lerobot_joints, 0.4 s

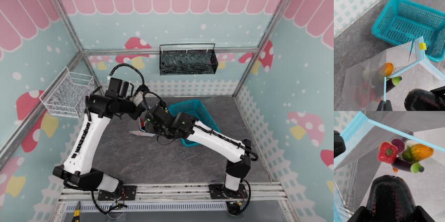R joints 66 105 118 -61 18 60, 241 101 306, 54 45 -71, 13 -88 -46, 57. L joints -20 84 110 -75 17 23, 303 143 359, 48 -49 -73, -74 -67 -4, 1. Camera -132 34 876, 63 -1 -77, -1 -100 0
{"right_j1.pos": 66.1, "right_j2.pos": 104.9, "right_j3.pos": 118.5, "right_j4.pos": -61.2, "right_j5.pos": 18.1, "right_j6.pos": 59.6, "right_grip.pos": 61, "left_j1.pos": -20.0, "left_j2.pos": 84.0, "left_j3.pos": 110.3, "left_j4.pos": -75.4, "left_j5.pos": 17.1, "left_j6.pos": 23.1, "left_grip.pos": 1}

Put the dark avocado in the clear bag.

{"right_j1.pos": 65.3, "right_j2.pos": 102.2, "right_j3.pos": 117.8, "right_j4.pos": -59.5, "right_j5.pos": 18.7, "right_j6.pos": 59.2, "right_grip.pos": 71, "left_j1.pos": -20.0, "left_j2.pos": 84.0, "left_j3.pos": 110.3, "left_j4.pos": -75.4, "left_j5.pos": 17.1, "left_j6.pos": 23.1, "left_grip.pos": 0}
